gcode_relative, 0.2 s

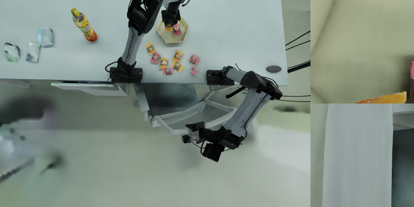R -334 -45 110, 15 49 -86, 96 14 25, 35. L 298 53 64, -1 1 -100, 14 -99 -1, 30. Camera -254 200 850, 8 -8 -99, 0 -100 8

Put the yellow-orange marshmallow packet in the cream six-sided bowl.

T1 G91 G1 X3.7 Y0.9 Z-1.0 A0.0 B-0.5 C-0.1 S0.0
T2 G91 G1 X0.0 Y0.1 Z-10.3 A0.0 B0.0 C0.0 S28.2
